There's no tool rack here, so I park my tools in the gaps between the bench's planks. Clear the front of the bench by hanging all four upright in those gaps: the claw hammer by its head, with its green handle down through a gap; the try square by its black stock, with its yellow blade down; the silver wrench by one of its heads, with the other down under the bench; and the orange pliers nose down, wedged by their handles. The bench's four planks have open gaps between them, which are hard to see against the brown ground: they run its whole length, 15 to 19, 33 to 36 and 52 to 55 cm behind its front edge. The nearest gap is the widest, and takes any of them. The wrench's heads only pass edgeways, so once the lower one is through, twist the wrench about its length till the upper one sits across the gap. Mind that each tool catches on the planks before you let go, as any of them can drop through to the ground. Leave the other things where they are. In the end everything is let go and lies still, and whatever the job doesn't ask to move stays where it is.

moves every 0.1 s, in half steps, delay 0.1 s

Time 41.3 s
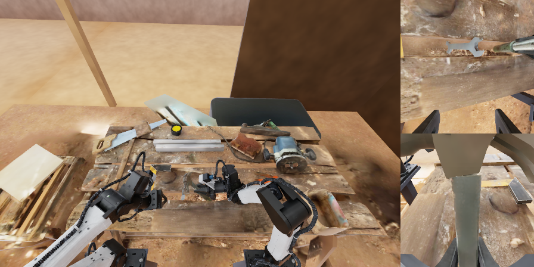C550 R499695329404527499500502600020 L464680311539588529591459502059

R513542489 L571456561512496493500
R511538485494496498490 L581460564512496493500
R509532485492498497490 L583470560510496493500
R505522486492498497490 L584474556510496493500
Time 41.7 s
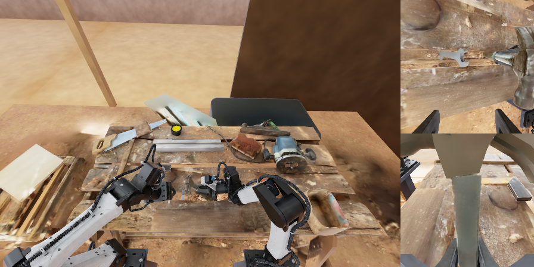C550 R501698330403526499499499600020 L473676318539587530591459502058

R503520488492498497490 L588488550508496495500
R503522488490498497490 L587498544508496495500
R505522488490498497490 L577504536506498498500
R503520488490498497490 L561516534506498496500
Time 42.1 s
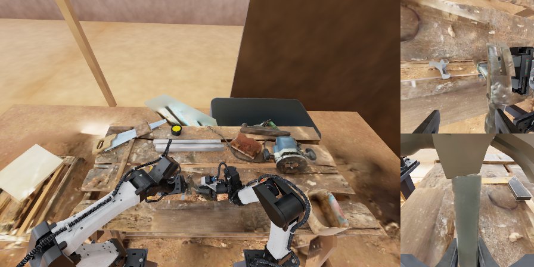C550 R501699330403526499499499600020 L485676324538588530592460502058

R499510488494496498490 L548522529506498496500
R497504490 L538524525506498496500
R497504492 L532522520506498496500
R498504494 L529522516506500496500
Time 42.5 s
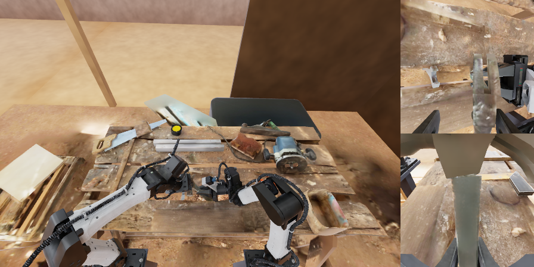C550 R502700329404526498499501600020 L491679328538587530591459503058

R498504496 L525520512506500498500
R498506498 L523524508
R500506498 L521528507
R500504500 L519530507
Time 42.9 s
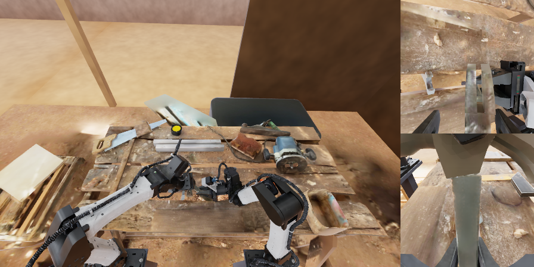C550 R501700329403526497498501600020 L493681330539586532591458502058

L516530503
L514524501
L512520499
L510518497
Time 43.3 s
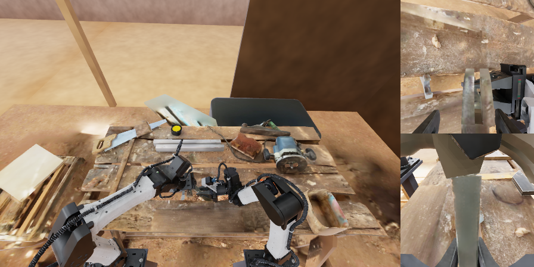C550 R502700328404527497498502600020 L494682331539586532591458502058

L510518497
L510518495
L510518495
L508516495500502500460
